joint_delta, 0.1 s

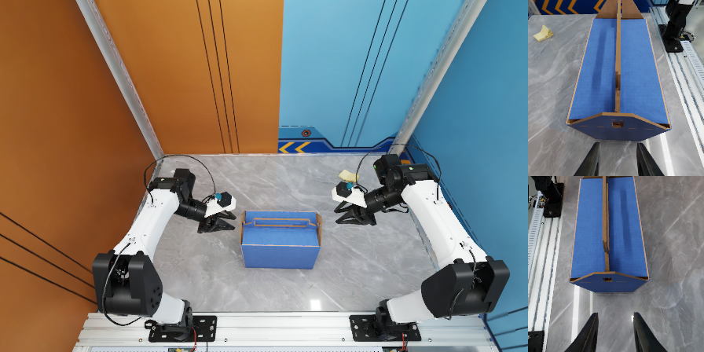R joints 4 84 85 -84 -45 -79, 250 -168 242, 3 71 -70, 100 -7 -3, 34. L joints -3 85 73 -77 55 89, 248 157 212, -2 -82 -58, -100 3 -1, 33. Camera -135 49 875, 65 1 -76, 0 -100 -1

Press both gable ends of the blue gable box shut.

R476483447511440438501 L498504503505500496501
